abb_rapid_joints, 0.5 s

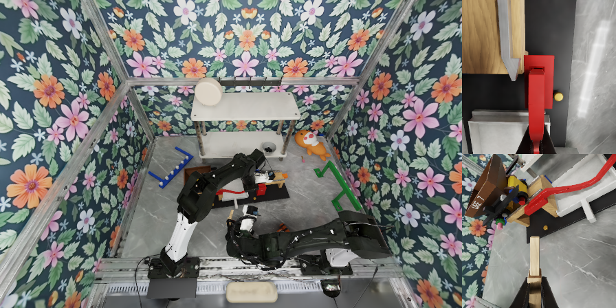R joints 89 93 52 -4 47 87, 138 80 144, 74 45 -49, 1 -74 -67, 11. L joints -43 123 101 -55 8 39, 328 -31 78, 6 -24 -97, -99 -13 -3, 8. Camera -125 84 908, 63 -1 -78, -2 -100 0
T_ROB_R: MoveAbsJ [88.5,92.9,51.5,-4.3,47.2,87.2], vmax, fine, tool0;
T_ROB_R: g_MoveTo 11.4;
T_ROB_L: MoveAbsJ [-42.7,123.3,101.1,-54.9,8.4,38.8], vmax, fine, tool0;
T_ROB_L: g_MoveTo 7.6;

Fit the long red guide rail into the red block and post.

T_ROB_R: g_MoveTo 0.0;
T_ROB_L: MoveAbsJ [-43.2,127.1,104.6,-58.5,6.7,38.6], vmax, fine, tool0;
T_ROB_L: g_MoveTo 0.0;
